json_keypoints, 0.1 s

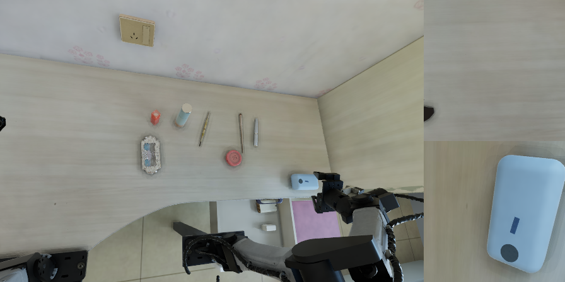R 180 -577 107, 45 -20 -87, -89 -11 -44, 88. L 279 269 309, 47 -2 -88, -4 -100 1, 93. Camera 146 8 705, 27 -32 -91, -4 -95 32
{"right": {"points": [125.2, -553.4, 211.7, 227.6, -571.1, 131.1, 131.6, -583.4, 83.8]}, "left": {"points": [222.7, 271.8, 415.1, 277.1, 212.4, 309.8, 281.3, 325.4, 308.8]}}

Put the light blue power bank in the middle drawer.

{"right": {"points": [173.1, -570.0, 229.7, 241.9, -588.0, 119.1, 135.0, -588.5, 105.2]}, "left": {"points": [222.7, 271.9, 415.1, 277.0, 212.3, 309.8, 281.2, 325.4, 308.8]}}
